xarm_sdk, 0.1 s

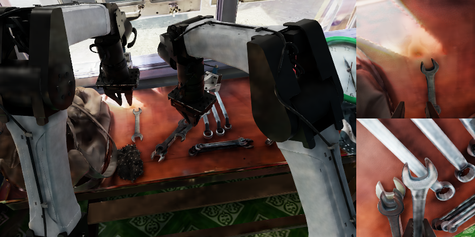R 346 22 52, -4 -3 -100, -56 -83 4, 11. L 399 214 66, 0 0 -100, 6 -100 0, 25. Camera -80 0 553, 65 9 -75, 9 -100 -5
right.set_servo_cartesian([346.2, 22.5, 52.4, 177.6, 0.8, -33.9])
right.set_gripper_position(100)
left.set_servo_cartesian([398.9, 214.3, 65.7, -179.8, 0.0, 3.2])
left.set_gripper_position(225)

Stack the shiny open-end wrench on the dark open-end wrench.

right.set_servo_cartesian([330.2, 61.4, 67.5, 180.0, 0.2, -33.4])
right.set_gripper_position(0)
left.set_servo_cartesian([401.7, 222.2, 63.9, -179.8, -0.1, 6.5])
left.set_gripper_position(236)
